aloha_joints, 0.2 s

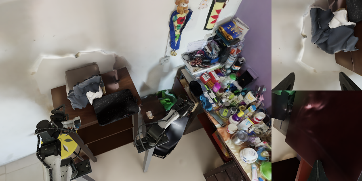R joints -64 199 127 29 1 -88, 248 -773 169, 30 -66 -68, 26 -63 73, 0. L joints -2 34 31 -14 24 97, 263 172 768, 86 -44 -26, -23 12 -97, 76. Camera -297 -27 1678, 50 -20 -84, -36 -93 0
[-0.037, 0.586, 0.541, -0.242, 0.422, 1.688, 0.80, -1.126, 3.481, 2.218, 0.507, 0.019, -1.531, 0.00]

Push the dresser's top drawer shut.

[-0.037, 0.586, 0.541, -0.242, 0.421, 1.688, 0.82, -1.144, 3.472, 2.234, 0.580, 0.030, -1.550, 0.00]
